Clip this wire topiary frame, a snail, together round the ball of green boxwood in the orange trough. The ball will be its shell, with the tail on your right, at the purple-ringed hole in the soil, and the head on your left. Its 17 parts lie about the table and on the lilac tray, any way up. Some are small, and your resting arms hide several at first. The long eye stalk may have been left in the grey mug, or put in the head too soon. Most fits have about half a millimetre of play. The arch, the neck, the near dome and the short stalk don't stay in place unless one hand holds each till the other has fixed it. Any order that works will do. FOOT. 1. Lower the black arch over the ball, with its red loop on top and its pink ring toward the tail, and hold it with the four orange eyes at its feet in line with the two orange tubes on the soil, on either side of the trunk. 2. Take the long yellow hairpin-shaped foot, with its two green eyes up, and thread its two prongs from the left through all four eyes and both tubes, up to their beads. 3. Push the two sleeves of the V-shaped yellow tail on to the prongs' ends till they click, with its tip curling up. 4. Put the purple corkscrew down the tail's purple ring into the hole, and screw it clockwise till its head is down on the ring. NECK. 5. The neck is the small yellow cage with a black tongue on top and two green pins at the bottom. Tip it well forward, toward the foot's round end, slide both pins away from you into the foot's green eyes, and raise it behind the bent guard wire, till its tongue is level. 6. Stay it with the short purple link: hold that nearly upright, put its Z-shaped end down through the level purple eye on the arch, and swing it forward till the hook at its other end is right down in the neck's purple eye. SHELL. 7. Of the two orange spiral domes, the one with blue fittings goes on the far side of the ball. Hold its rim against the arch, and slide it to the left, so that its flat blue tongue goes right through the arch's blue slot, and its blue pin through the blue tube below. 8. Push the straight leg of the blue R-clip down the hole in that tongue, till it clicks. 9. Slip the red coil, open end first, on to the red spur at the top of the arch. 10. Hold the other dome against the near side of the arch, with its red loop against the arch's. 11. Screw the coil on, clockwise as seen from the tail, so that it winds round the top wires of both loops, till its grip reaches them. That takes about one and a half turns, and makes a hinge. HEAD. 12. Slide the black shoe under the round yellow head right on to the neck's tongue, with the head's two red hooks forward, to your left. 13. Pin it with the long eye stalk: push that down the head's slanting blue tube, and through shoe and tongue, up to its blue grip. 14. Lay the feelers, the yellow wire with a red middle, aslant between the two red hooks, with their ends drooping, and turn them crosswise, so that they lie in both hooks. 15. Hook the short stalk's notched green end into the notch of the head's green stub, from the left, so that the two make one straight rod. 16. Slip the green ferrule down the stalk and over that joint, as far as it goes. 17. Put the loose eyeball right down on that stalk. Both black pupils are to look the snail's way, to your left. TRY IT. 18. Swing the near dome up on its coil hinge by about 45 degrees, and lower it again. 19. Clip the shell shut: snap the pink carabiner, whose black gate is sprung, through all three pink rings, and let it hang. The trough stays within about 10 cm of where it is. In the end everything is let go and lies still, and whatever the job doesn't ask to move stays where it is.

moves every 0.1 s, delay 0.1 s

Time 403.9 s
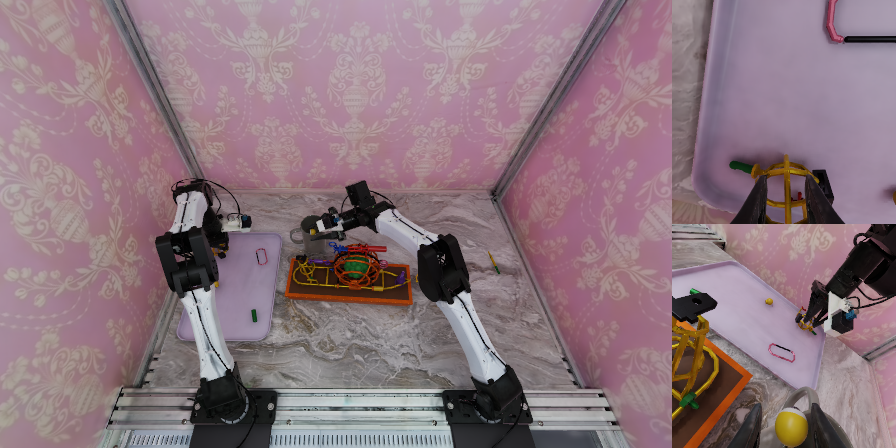C551 R481685395406531483469449580035 L408710401506600504532501405028

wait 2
R499499500500500500493 L501500500500499500491
R498498500500499500493 L501500500500499500491
R497497500500498499494 L501500500500499500477
R497497499 L501500500500500500481
R499499497499498499472 L502489495500499500500
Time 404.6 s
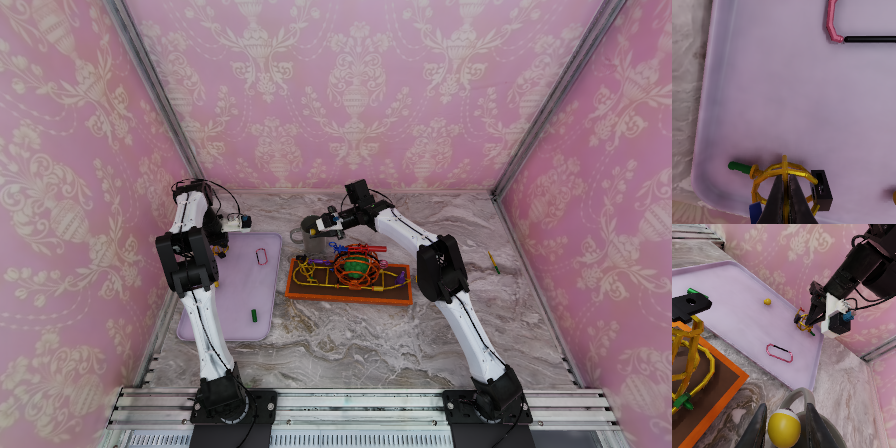C551 R480684396406531483468448579028 L408710401506600504532501405005

R500502495498499498473 L503479490
R500490494498499499481 L504470486500498500500
R499479492498499499481 L505462483500497500500
R499465491499500500482 L503464488501497501497
R500455490 L502471492502498501497
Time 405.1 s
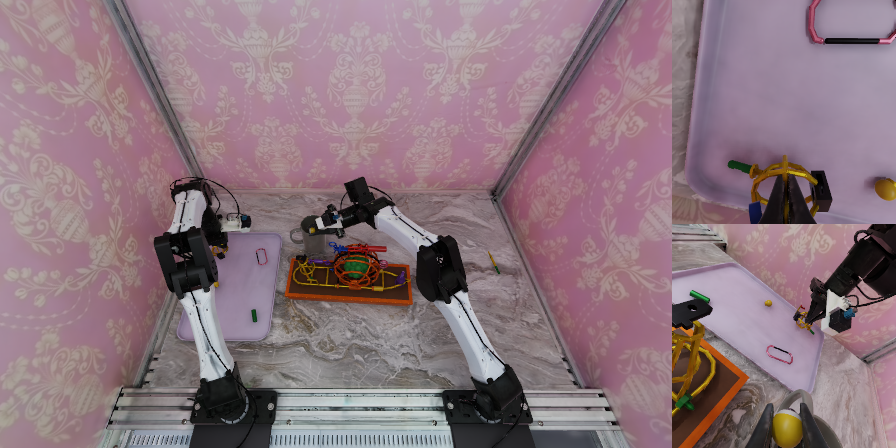C551 R480682396407531482467449579019 L408706399507600502533499406004

R500446489499503502490 L501480495
R501434489500504503490 L500484497
R501437490502504503490 L500484498
R499439490503505504490 L500484499503499501497
R498448491502505503490 L500486499503499501497
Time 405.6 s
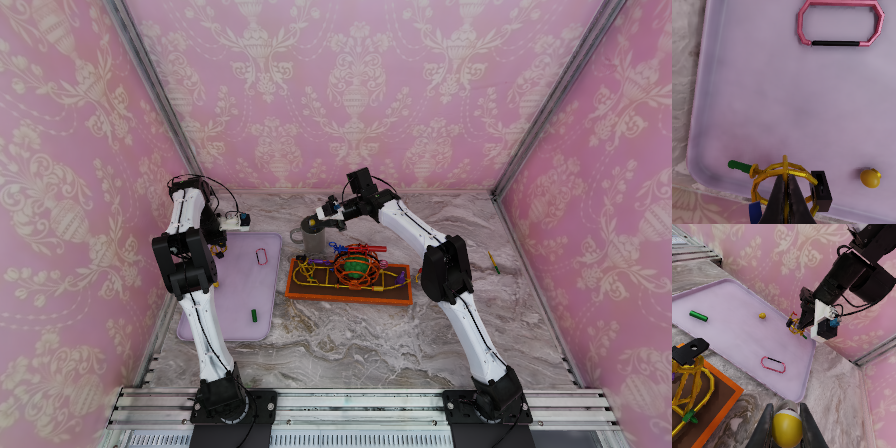C551 R481670394406530483470450581019 L409704397507600501534499406004

R498455491502505503490 L500489499
R497458492502505503490 L500496498
R498461492503505502490 L500503499
R499462493503505502490 L500505499
R499464493504504502490 L499504500
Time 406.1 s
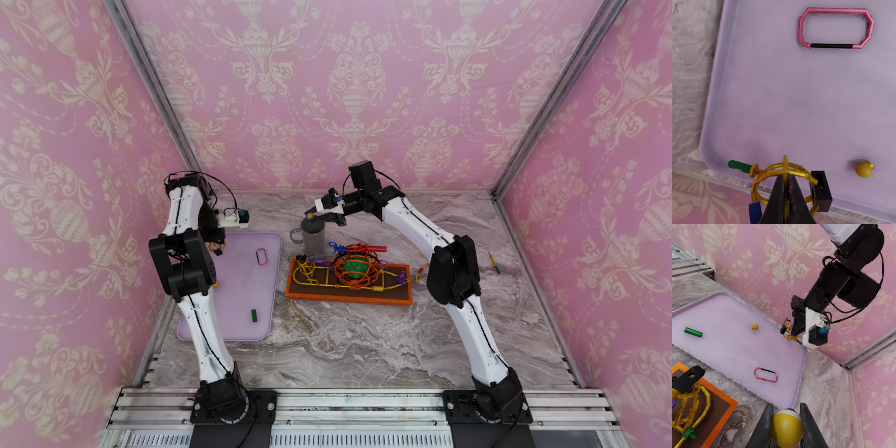C551 R481662393405527486474451583019 L409699397506600504534502406004

R500466493503504502490 L499503500
R500467494503504502490 L499503500
R499468493503504502490 L500503500
R499468493504504503490 L500503500
R499470493504503502490 L500503501
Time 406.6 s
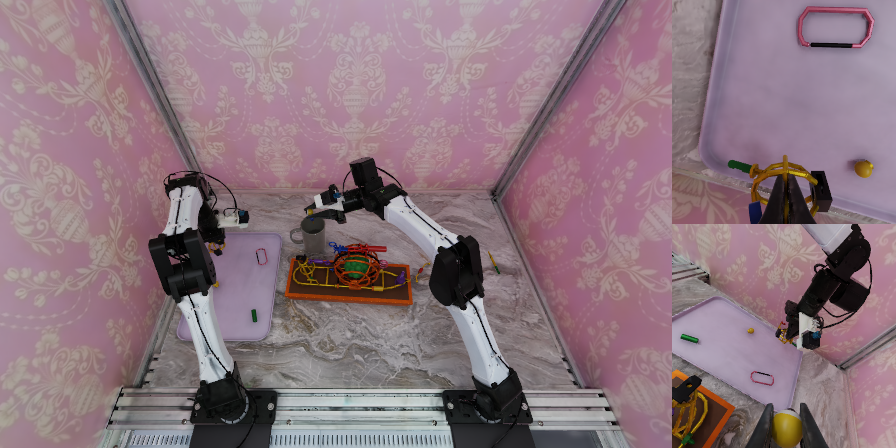C551 R480658392404526489477451584019 L409699397506600504534502406004

R499472494504503502490 L500502501
R500473495505502502490 L500502501
R500473495505502502490 L500502501
R500473495505502502490 L500502501
R500473495505502502490 L500502501
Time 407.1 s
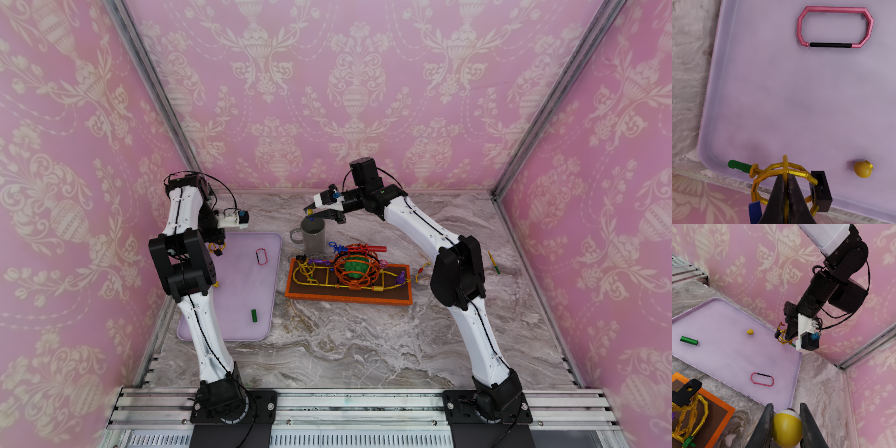C551 R480657392404526489477451584019 L409700397506600504534501406004

R500475495504502502490 L500502501
R500481496503501502490 L500502501
R500492499 L500502501
R500504501 L500502501
R499510502 L500502500
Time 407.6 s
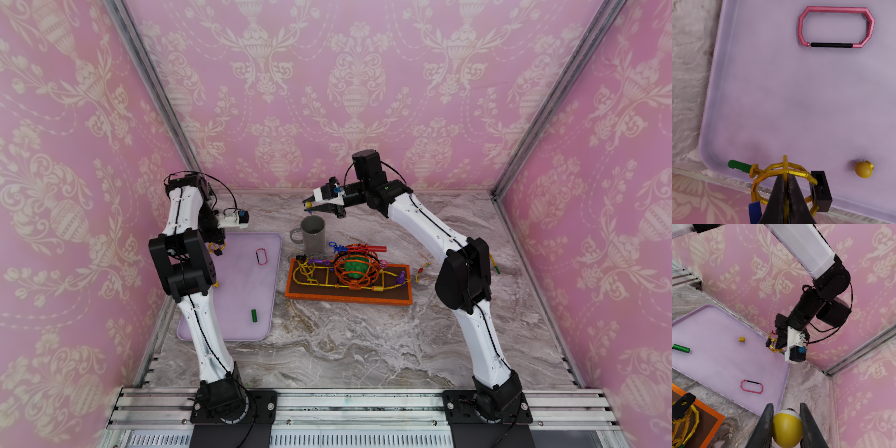C551 R480648390403524492480446582019 L409700397506600504534502406004

R499510502
R499508501
R499508501
R499508501
R499507501
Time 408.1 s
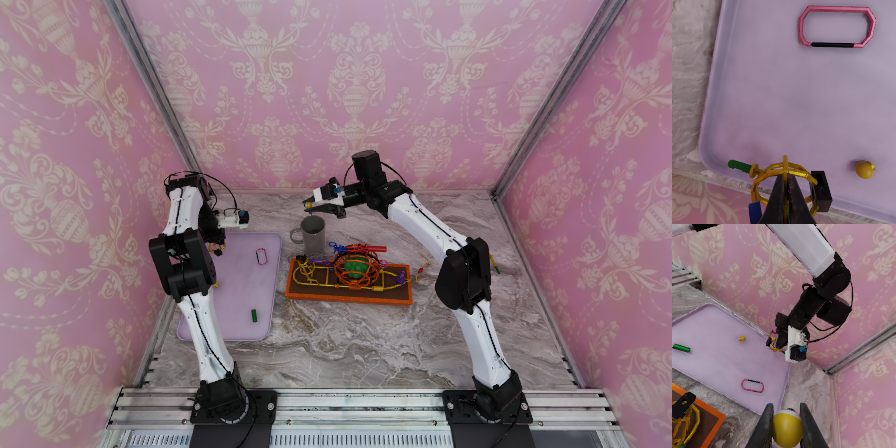C551 R480649390403524492480447582019 L409700397506600504534502406004

R499506501
R499505501
R500505501
R500505501 L505495503504502502497
R500505501 L509490505508503504498
R500504501 L514480505515505507498
R500503501 L518462509522507510498
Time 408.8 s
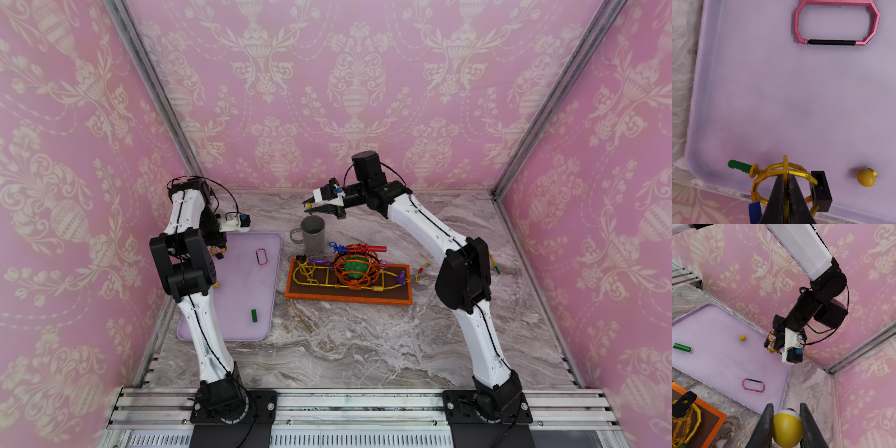C551 R480650390403524492480447582019 L410704396506600503534500406004

L519450512529507512497
L517448515532507512498
L516457510531506511498
L516463507529506511497
L520464505530507512498
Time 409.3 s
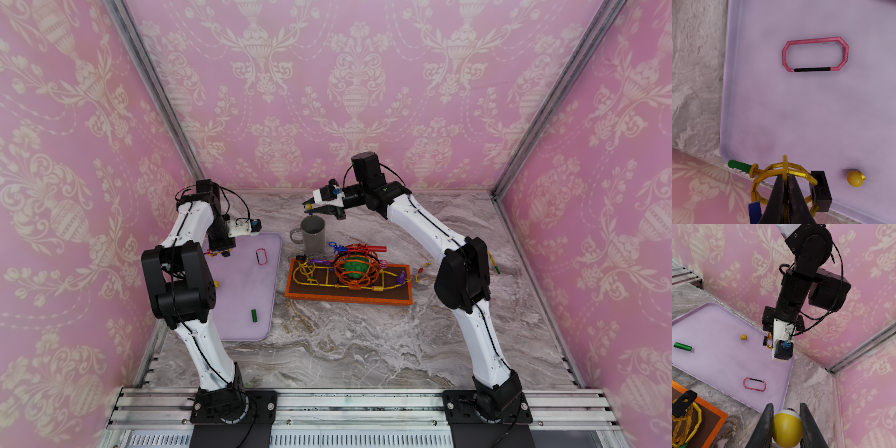C551 R480651391403525492480448583019 L418695392497597524526524406004

L523460506532507513497
L529454505535508515498
L533450506537509516498
L536449502539508516497
L537448499541507515497
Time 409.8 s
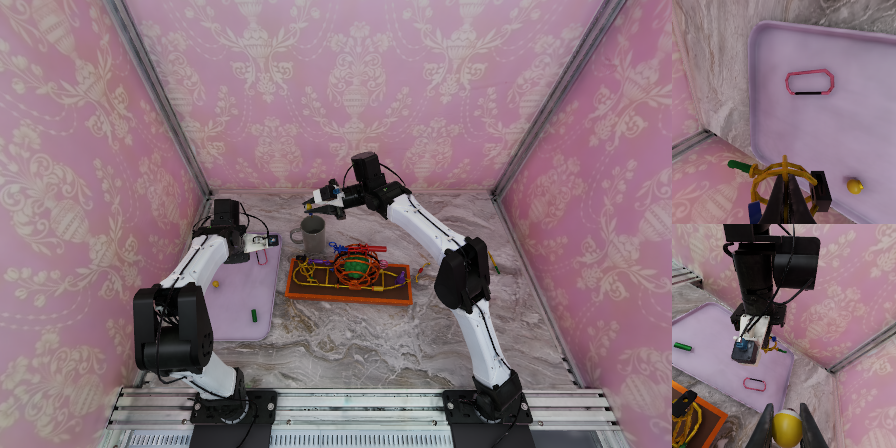C551 R480651391403525492480448583019 L432688385488584554508555417004

L537451497543505512498
L537452497545503509498
L537456502545501504498
L538458507545501501497
L535460510543499496498
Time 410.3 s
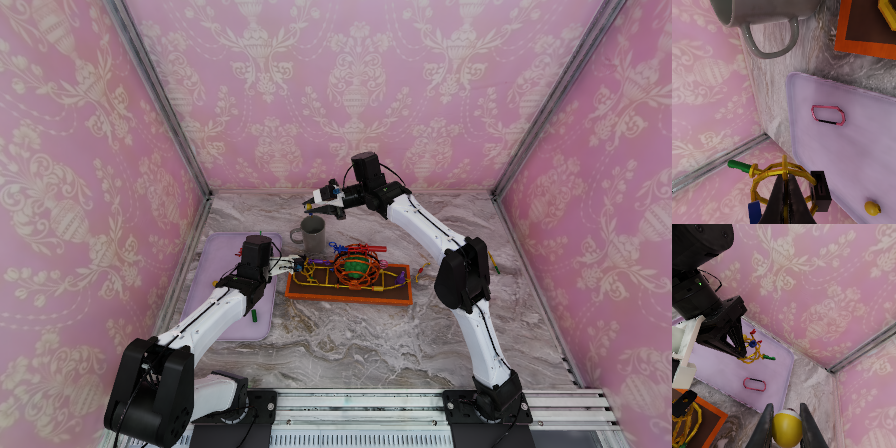C551 R480651391403525492480448583019 L450684378488556582488582443004

L533460510542499493498
L530460502540499489497
L527458492539499486497
L524455484537499483498
L522455480535499482498
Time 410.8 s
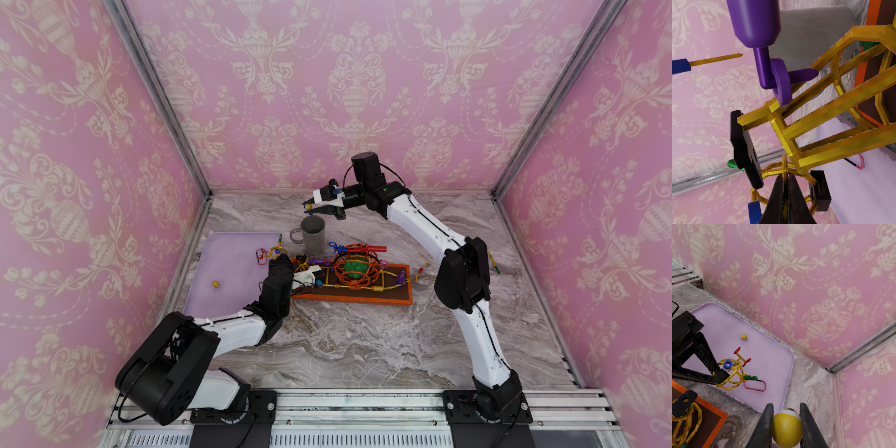C551 R480651391403525492480448583019 L464686375495527596488596473004

L520459486528497484497
L519464492522496486498
L510465498517495488497
L503468501514496490498
L502469502512498490498
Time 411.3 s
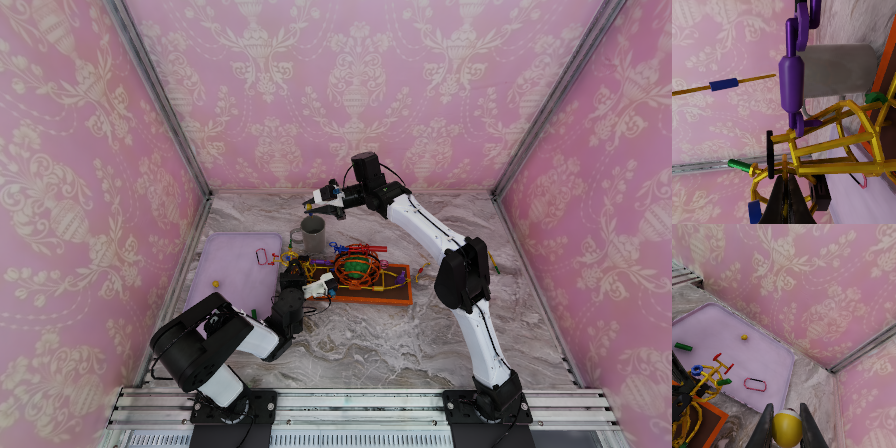C551 R480651390403525492479448583019 L472684370496510599495599490004

L503471502511499491498
L504474502509500493498
L504476502509500493498
L504479501508501494497
L503484500506501495498
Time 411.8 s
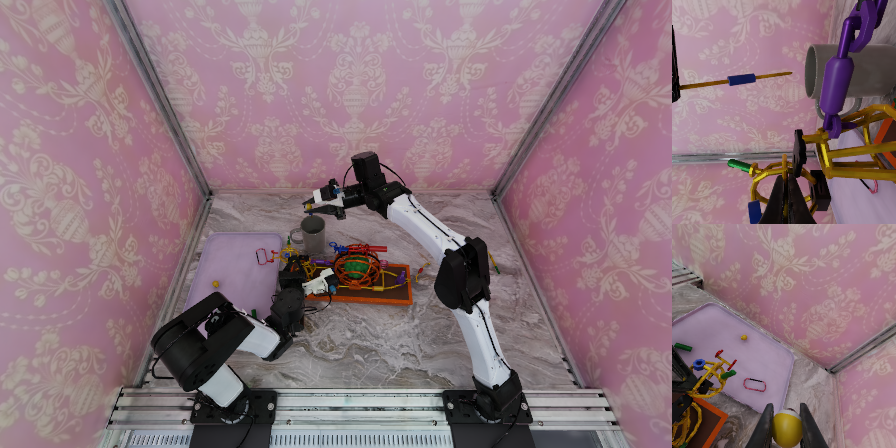C551 R480650390403525492479448583019 L472680371494505600500600495004

L501492500503500498497
L500496500
L500498500
hold
hold
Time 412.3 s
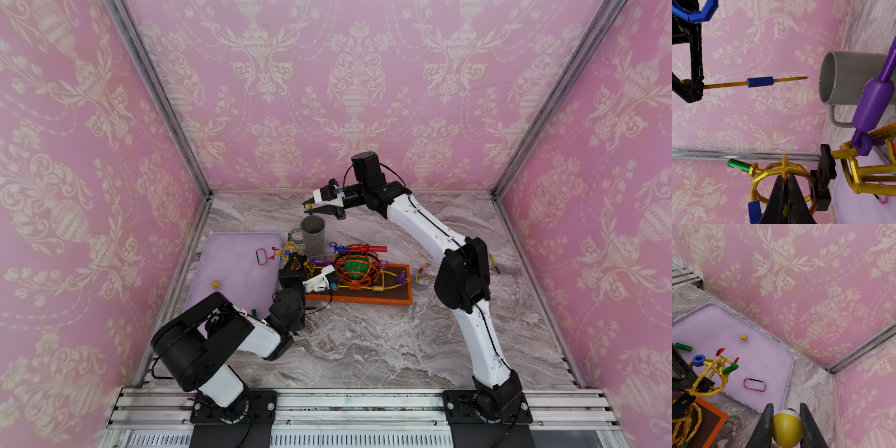C551 R480650390403525492479448583019 L473676371495499600504600501004

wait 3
L501501498
L502501497
L502501497
L500503499
L498503500
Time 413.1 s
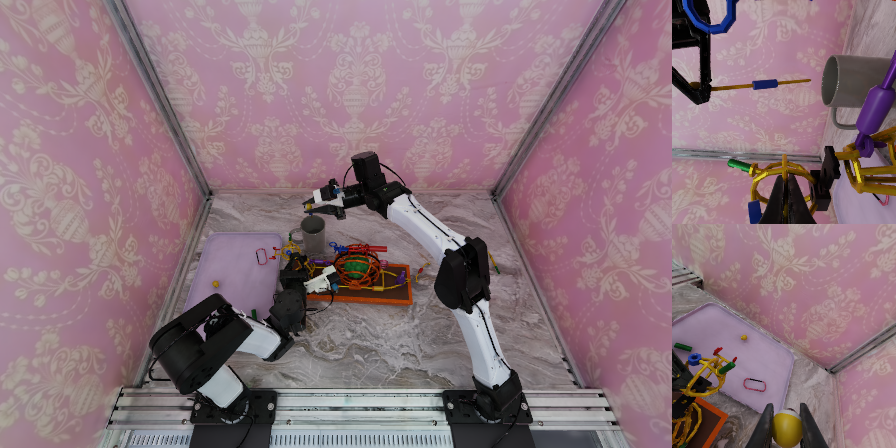C551 R480650390403525492479448583019 L474675370496499600504600502004

L498503500
L499503500
L499503500
L499503500
L499503500
